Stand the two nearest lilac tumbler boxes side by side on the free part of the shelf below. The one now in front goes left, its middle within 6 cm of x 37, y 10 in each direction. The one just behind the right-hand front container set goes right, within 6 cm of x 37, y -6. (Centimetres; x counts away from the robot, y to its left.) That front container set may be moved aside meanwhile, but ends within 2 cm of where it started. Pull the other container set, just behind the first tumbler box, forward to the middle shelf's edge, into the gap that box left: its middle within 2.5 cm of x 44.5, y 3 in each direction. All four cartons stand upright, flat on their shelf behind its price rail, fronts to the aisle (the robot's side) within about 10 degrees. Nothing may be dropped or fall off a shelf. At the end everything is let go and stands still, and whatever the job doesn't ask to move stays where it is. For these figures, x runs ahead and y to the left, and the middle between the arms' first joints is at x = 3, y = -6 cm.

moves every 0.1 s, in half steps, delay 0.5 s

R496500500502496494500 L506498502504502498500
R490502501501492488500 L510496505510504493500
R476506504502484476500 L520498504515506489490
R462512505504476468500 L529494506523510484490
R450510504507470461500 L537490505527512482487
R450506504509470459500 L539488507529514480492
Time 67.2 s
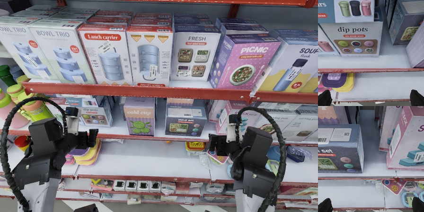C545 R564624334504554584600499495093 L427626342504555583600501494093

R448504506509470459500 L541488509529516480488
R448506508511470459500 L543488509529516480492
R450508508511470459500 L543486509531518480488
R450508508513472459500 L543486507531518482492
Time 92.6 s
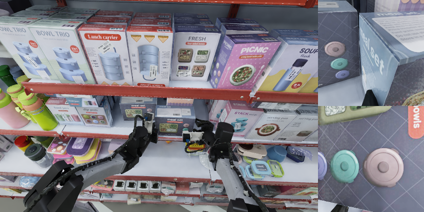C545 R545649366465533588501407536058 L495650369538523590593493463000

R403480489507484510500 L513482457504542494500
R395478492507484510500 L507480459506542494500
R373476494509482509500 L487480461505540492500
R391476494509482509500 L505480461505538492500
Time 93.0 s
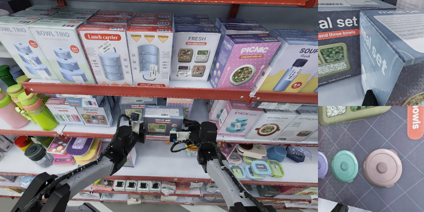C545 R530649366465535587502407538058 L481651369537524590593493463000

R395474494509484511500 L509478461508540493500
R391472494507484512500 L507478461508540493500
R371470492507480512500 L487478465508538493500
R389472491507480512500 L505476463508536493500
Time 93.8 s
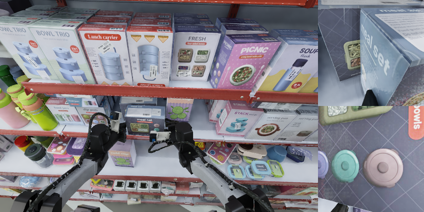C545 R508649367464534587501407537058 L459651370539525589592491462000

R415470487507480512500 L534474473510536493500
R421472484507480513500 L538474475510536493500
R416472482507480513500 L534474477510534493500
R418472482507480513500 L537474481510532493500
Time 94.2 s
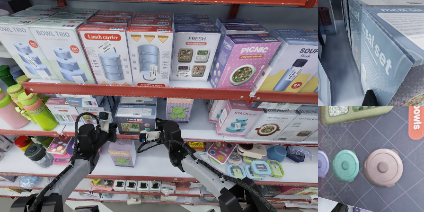C545 R497649367463535586500407537058 L448651370538525589593491463000

R422470482507478513500 L541474483508532493500
R430470481507478512500 L547474482508532493500
R430472479507478512500 L547474484508530495500
R430472479507478512500 L545474484508528495500
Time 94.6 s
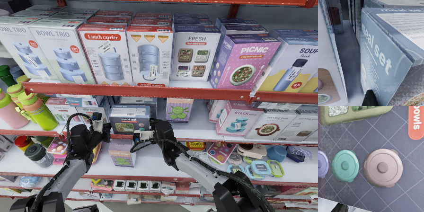C545 R491649367462535586500407537058 L442651370537525589593490464000

R426472478507476512500 L541474487508528493500
R426472478507476513500 L539474487508526493500
R430472477507476513500 L545474486508528493500
R436474477507478513500 L551474486508528495500
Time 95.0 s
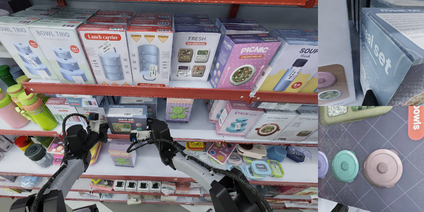C545 R488649368462535586500407537058 L439651370537525589593490464000

R438472479507478512500 L553474486508530495500
R440472479507478512500 L553474486508530495500
R440474479507478512500 L553474486508530493500
R440474479505478512500 L555474484508530493500
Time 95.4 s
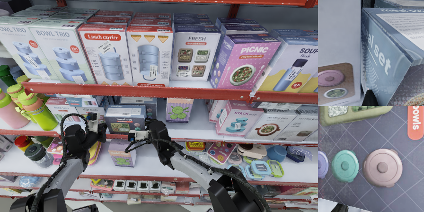C545 R486649368462534586499407537058 L437651370536525590593490465000

R440474479507478512500 L555474484508528493500
R440474479505478512500 L555474484508528493500
R450476482507480512500 L547476486508528495500
R459480485507484510500 L539476487510526495500
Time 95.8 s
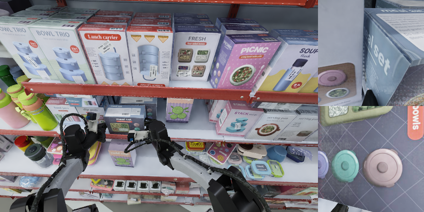C545 R486649368462534586500407537058 L436651370536525590593490465000

R483490487505490508500 L521482486508520495500
R508498493504498504500 L501490486506514498500
R535502485502500502500 L489492467504508498500
R561504479502500500500 L484494447502502498500
R580500470500496498500 L497492434502494500500
R588494467502494498500 L517496431500490500500
R566502467500490498500 L526508444498490498500
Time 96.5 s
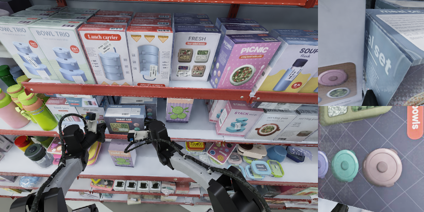C545 R486649368462534586500407537058 L436651370538524589592490463000

R563514463496486496506 L541514463498488496500
R565522465494486496506 L554518478498484494500
R567526465494486496500 L559514483500482494500
R566522469494486498506 L559504487504480494500
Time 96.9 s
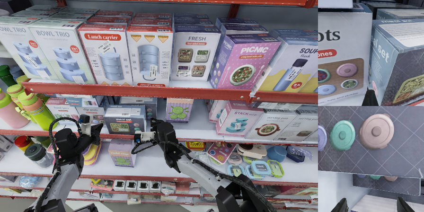C545 R495647366462531587501406534058 L433646364536519591593493464000

R558522471494486498506 L556498492508478495500
R558524471494486498500 L560498493510478495500
R550528474494486498506 L560500495510480493500
R542530477494488498506 L556498500510480493500
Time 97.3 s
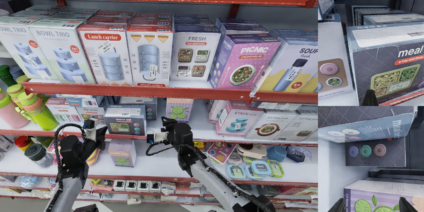C545 R508643364460527587502405531063 L442644358535515592594496465000

R536532479494488498500 L556500502510482493500
R523532480492490499500 L534500501508482493500
R525530482492490501505 L536496501510484493500
R527528482494490500505 L546494500509486491500
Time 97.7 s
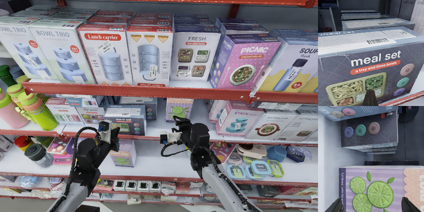C545 R520640362458524587502404528070 L457642356534511593594498466000

R533528483494490500500 L566496499510490493500
R527528484492492501500 L552490498507492491500
R523528486492490501505 L546476502511490491500
R525530488492490503505 L552474502511490491500
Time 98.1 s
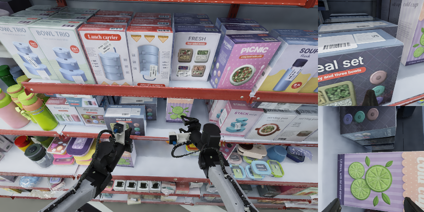C545 R528640362456523587501404526075 L469643356532508594595499468000

R533530489492492503500 L570484501510494493500
R527528492492494503500 L558490498506496494500
R526522496494494502500 L552492502506494496500
R528518502494494502500 L557490506506496496500
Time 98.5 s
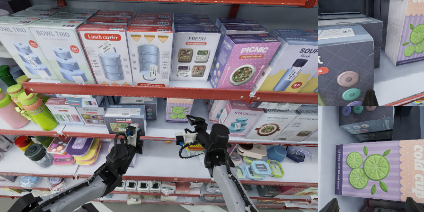C545 R535639362455522587501403524080 L480645356532507595595500468000

R537514505496496502500 L575498506506500498500
R534506521496500502505 L566502527502504502500
R522506528496500502505 L550502544
R512506527 L531496540502502500500
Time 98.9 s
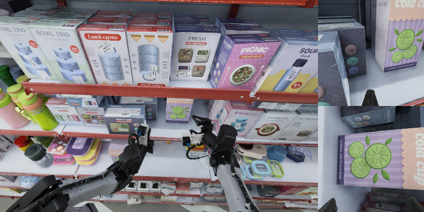C545 R541641361454522586501403525083 L492645356532504595595500468000

R506508524 L517498539
R502508522 L509500535
R500506522 L507500538
R499508518 L508500531
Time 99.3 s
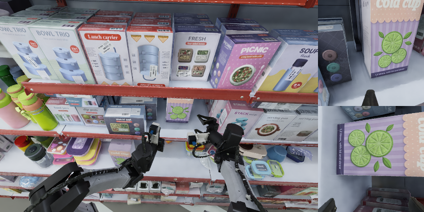C545 R548641364455522587502403525086 L504645359534502594594501466000

R497510514 L508504523
R495512508 L507506513
R495512508494500502500 L505508512
R495512508494500502500 L503508512
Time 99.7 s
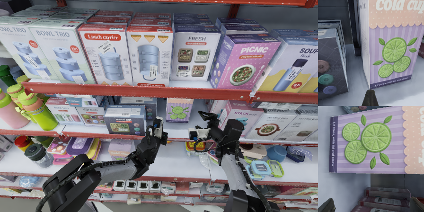C545 R550641369455522587502403525087 L506644367533501594594500467000

R495512510494500502500 L503508514496500502500
R495514510492500503500 L501508516
R495516508492500503500 L503510512
R496516504492500503500 L503516508494500504500
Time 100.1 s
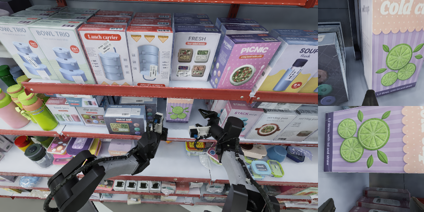C545 R550640371455521587501403525087 L507643371533500594594500467000

R496518502492500503500 L502520502494500504500
R496520500492500503500 L504522500494500504500
R496520500492500503500 L502520500494500504500
R496518500492500503500 L502518498494500504500
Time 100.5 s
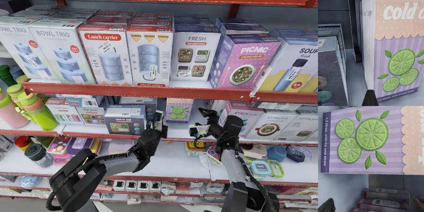C545 R550639372454521587501403524088 L507642374533499594594499467000

R496518500492500503500 L502516498494500504500
R496518500492500503500 L502514498494500504500
R496518500492500503500 L502516498494500504500
R496518500492500503500 L502514498
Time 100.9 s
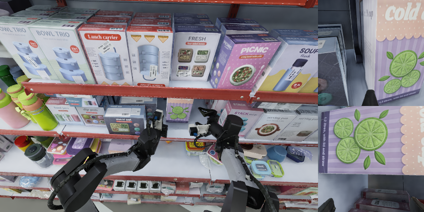C545 R550639373454521586501403524088 L507642375532499595595499468000

R496518498492500503500 L502514498
R496514498494500502500 L502514498
R498510498 L502514498
R500508498 L502514498
R500510498 L502512498
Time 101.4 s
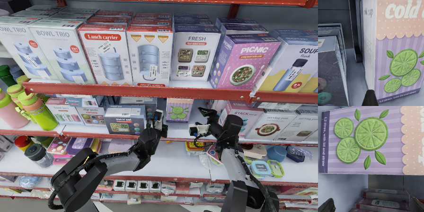C545 R550640373454521586501403524088 L507642375532500595595500468000

R500510498 L502508498
R500510498 L500504498
R500510498
R500510498
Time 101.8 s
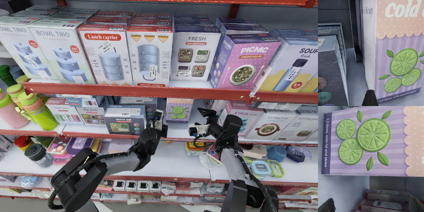C545 R550640373454522586501403525088 L507643375532500595595500468000

R500508498
R500508498
R500508498
R500508498
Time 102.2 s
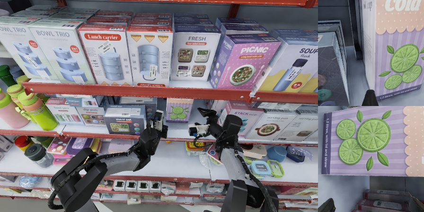C545 R550640373454522586501403525088 L507644375532502595595501468000

R500508498
R500508498
R500508498
R501506508496502500500 L503500510500502500500
R501506518 L505500518500504500500
R501504544498504500500 L509500543
R505492566 L511504567
R504482582 L513508585
R505476588506502500500 L513510587496504504500
R500472580508502499500 L516510577496504504500
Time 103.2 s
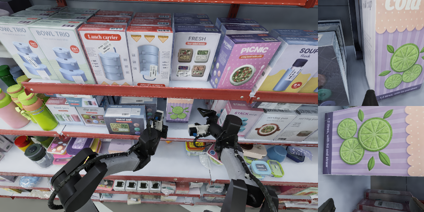C545 R550642373454523586502404527088 L507644375533502594595501467000

R495474571508500499500 L515512567496504502500
R486476551506496500500 L522516546496506502500
R479476540506492502500 L529516532496508502500
R465478519506486504500 L543512511498514502500
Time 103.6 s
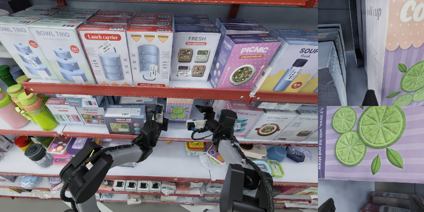C545 R549645383454526585502405531088 L508642385532501595595500468000

R452480504504478506500 L556506496500520500500
R449480486504474506500 L564500475504528498500
R440476475507468508500 L573492458510538495500
R442474454507466508500 L577484436517550493500
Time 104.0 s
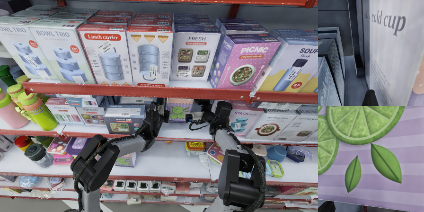C545 R548643394453525585502404529088 L510641395533500594594500467000

R443470436507464508500 L580476414525564490500
R448466418509462507500 L580476396529572492500
R447462406509462507500 L579472382532578494500
R444452402509460507500 L577466378530576498500
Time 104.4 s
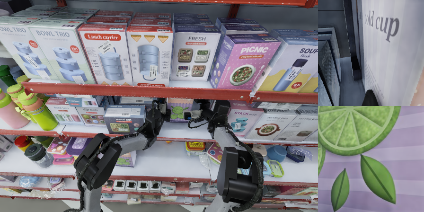C545 R546643396451524584502404529088 L512641397535500594594500465000

R442442404511458507500 L573458376530574500500
R438428404513456507500 L569444376530572502500
R436414405517456507500 L567432374532570502500
R435404407521454506500 L561420375534566499500
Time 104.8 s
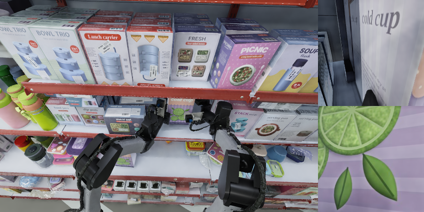C545 R547643391450524583503405530088 L513641392545492589589499455000

R433396409525454506500 L557410375536564497500
R432410427525456506500 L554418392534556497500
R433420437525458506500 L551426404532548496500
R436428445524460504500 L547436412528544496500
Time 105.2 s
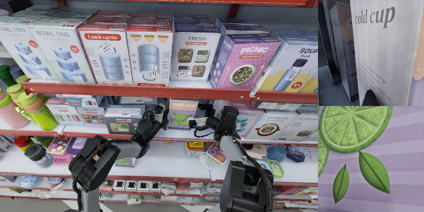C545 R549642381448527581504406533088 L515641384561488579579502439000

R436438449520460504500 L546446416524540496500
R434438453520462504500 L546448420524538496500
R434438457522462504500 L546448424522536496500
R435438459522462504500 L546448426522536496500
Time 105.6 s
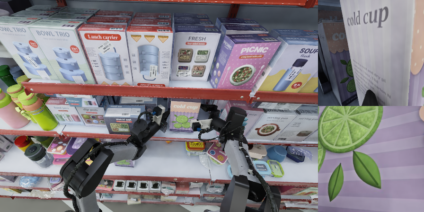C545 R549635374445524580503405531088 L516636377570483570571507430000

R435440459522462504500 L546450426522536496500
R435440459522462504500 L546450426522536496500
R435440459522462504500 L544450426522536496500
R435440459522462504500 L544450426522536496500
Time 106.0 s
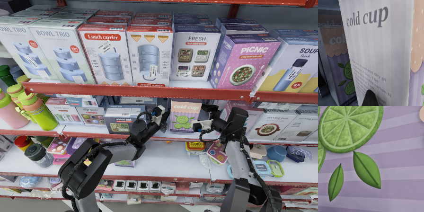C545 R549634373445524580503405531088 L516635376571482568570508429000

R430438445521456506500 L544448416520540496500
R424438430519448509500 L543448404520542496500
R419432406519440513500 L535446383518548499500
R415428388519434515500 L530446367516550499500
R410430375519434517500 L521450354512552499500
R416436394519442515500 L528458375512546499500
R417444390517444515500 L524468376508546499500
R427452411517450513500 L532478397506542500500
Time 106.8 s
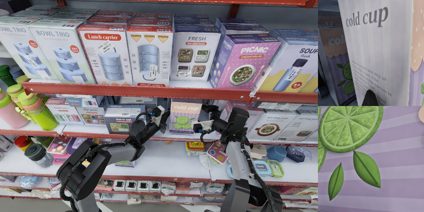C545 R548634371442524578503405531088 L516634374573482566568509427000

R420460396515448513500 L521486382502544502500
R415460386517448515500 L512488373500544502500
R415458388517450515500 L513488377500542502500
R413458386519450515500 L506486375500542500500
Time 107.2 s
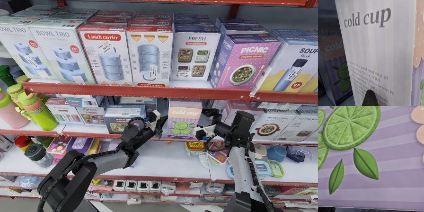C545 R545630361433520571503405530088 L512630363577481561563510423000

R413460386521448514500 L502490375498542500500
R420464396519450513500 L507496385498540500500
R421482406521450512500 L506510397494538498500
R421500418525452510500 L503524409492536499500
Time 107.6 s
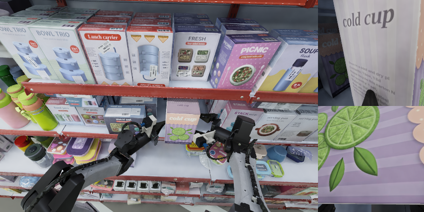C545 R541630353428519566503405531088 L508630354580484558560508420000

R420530428523452510500 L502550424486534499500
R419534440525452508500 L501552436486532497500
R428516447527454508500 L510532445490532495500
R430516451529454508500 L514530447492532495500
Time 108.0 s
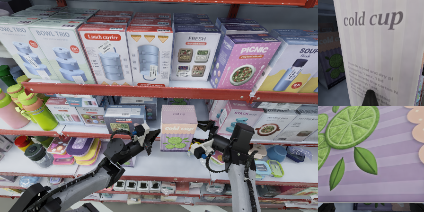C545 R535630344423517562502404528088 L503630343582485555556506417000

R432524455527454508500 L516530447494534494500
R434524455525454508500 L518528446495534492500
R434528453525454508500 L518530448495534492500
R436528451527454508500 L520526450495536490500
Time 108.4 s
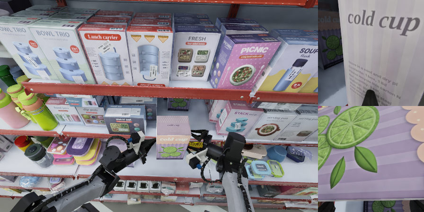C545 R530642340420516558501404527088 L498642339583494556556497417000

R438522451529456508500 L522518450499536490500
R442526450527456508500 L528516452499534490500
R448526452529454506500 L534514451501532490500
R452522452529454506500 L538506453503532490500
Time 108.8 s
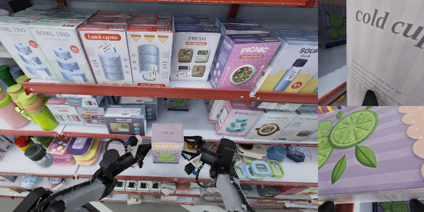C545 R526653339417514554500403526088 L494653340581503558558488420000

R454528449529454506500 L541510457501532488500
R456532447529454508500 L543512461501530488500
R456530445529454508500 L545508462503528488500
R455530443527452508500 L547508464501526488500
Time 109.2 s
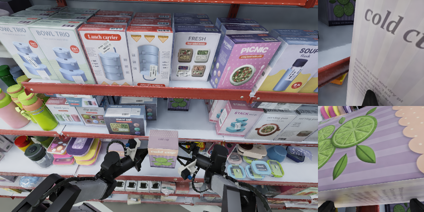C545 R523665339415513551501403526088 L491666340580512559560479423000

R457528443529452508500 L550508468503526488500
R460528445527452510500 L552504470503526486500
R460534447523454512500 L556506472503528488500
R462536453521456512500 L558506477503528488500
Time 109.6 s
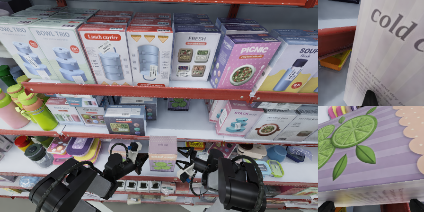C545 R523678339414513549502404528088 L491678340579522558562472426000

R464526455521458512500 L563498481507528485500
R467528466519460513500 L564500495509526485500
R468530474515462515500 L567502507511524485500
R468514470513462515500 L564484503515526483500
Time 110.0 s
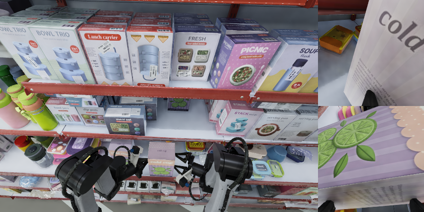C545 R522691337411513545501405530088 L490691339575533557566466433000

R466512481511464515500 L564482517519522483500
R465508493511466513500 L562480529521518484500
R465504485509466515500 L562472523521520484500
R463506487507466513500 L562476525521518484500
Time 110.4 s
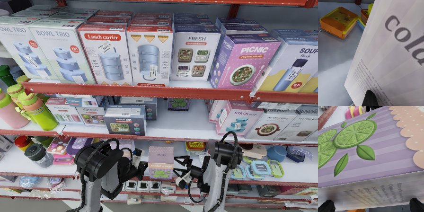C545 R522703339410513542500405531088 L490703340572542555569463438000

R463508487505468514500 L560478525519516485500
R463506483505468514500 L562474523519516485500
R462508479503468512500 L561476513517520483500
R462506473505468512500 L562476503517522483500
